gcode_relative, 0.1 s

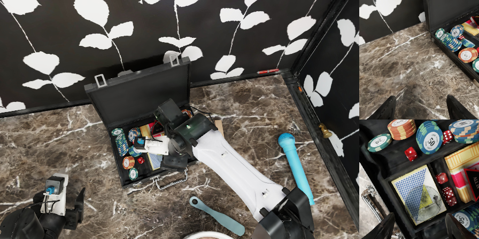R 473 -27 61, 16 26 -95, 95 -29 8, 70. L 407 253 104, 83 -17 -53, -30 -94 -18, 69. Camera 211 -9 766, 47 -9 -88, -19 -98 0

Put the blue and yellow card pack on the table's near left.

T1 G91 G1 X-3.1 Y-12.8 Z1.9 A0.9 B-0.1 C-4.0 S70.4
T2 G91 G1 X5.6 Y-14.6 Z2.3 A0.4 B1.3 C-3.9 S67.8
